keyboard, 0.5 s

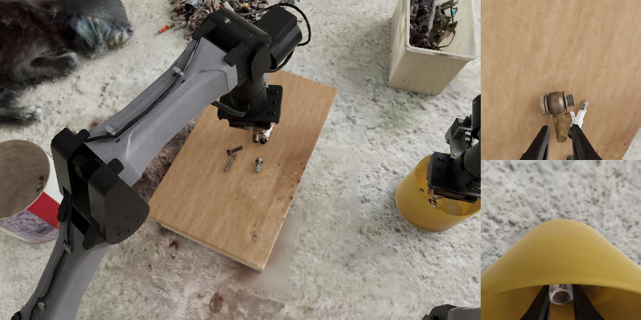R 376 655 269, 3 100 9, 96 0 -27, 24. L 23 576 372, 13 98 13, 98 -11 -16, 24. Camera 723, -1 89 46, 100 1 0

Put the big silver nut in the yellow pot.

R> f3 s1 k1 x3 L> f1
